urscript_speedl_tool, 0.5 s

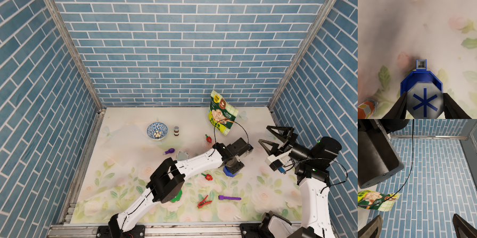R 341 583 396, -79 2 62, -3 -100 -2, 91. L 284 837 399, 45 86 25, 50 -1 -87, 49. Camera 916, 1 77 63, 100 -1 0

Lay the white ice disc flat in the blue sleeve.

speedl(in_tool([0.000, 0.000, 0.000, 0.00, 0.00, 0.00]), a=5) # right
rq_move(0) # right
speedl(in_tool([-0.006, 0.000, 0.004, -0.01, 0.01, 0.00]), a=5) # left
rq_move(128) # left
